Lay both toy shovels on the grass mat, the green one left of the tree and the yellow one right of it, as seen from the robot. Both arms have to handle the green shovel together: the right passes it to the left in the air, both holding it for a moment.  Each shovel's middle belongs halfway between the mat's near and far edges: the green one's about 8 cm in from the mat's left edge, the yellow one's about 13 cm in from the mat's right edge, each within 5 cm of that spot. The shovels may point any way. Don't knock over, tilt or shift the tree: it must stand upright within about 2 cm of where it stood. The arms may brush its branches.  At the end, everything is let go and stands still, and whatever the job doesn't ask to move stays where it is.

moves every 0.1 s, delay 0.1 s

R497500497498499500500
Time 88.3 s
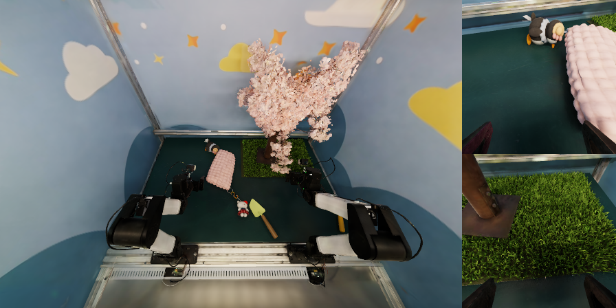C550 R604677365505551586600497495093 L454677359516546587598506479094

R495500493497499499500
R488500483492497498495
R481497475489495497495
R472497463483492496492
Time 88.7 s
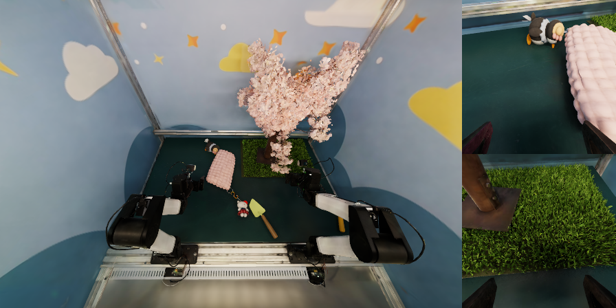C550 R602678362504556583600497497090 L454677359516546587598506479094

R469501455478491494495
R466505446472489493491
R464508439468489491493
R464511431464489490489
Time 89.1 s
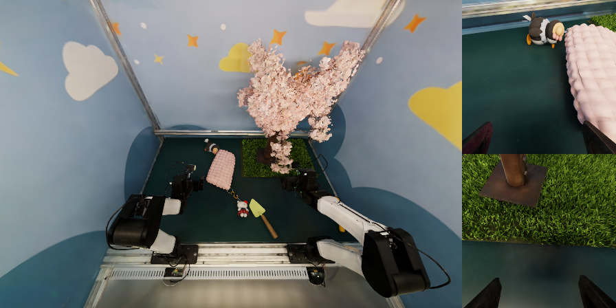C550 R590675350496569572599494512080 L454677359516546587598506479094

R465512426462489489493
R467511421461490489489
R468510419460490488492
R469510419460491487489
